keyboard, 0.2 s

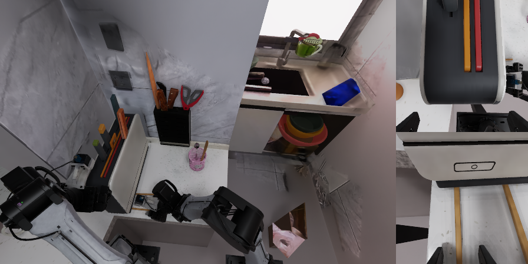R -184 836 242, -71 70 9, 11 -2 99, 38. L -305 578 214, 3 87 50, 100 0 -6, 95. Camera 851, 2 78 62, 100 -3 0

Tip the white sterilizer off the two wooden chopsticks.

-
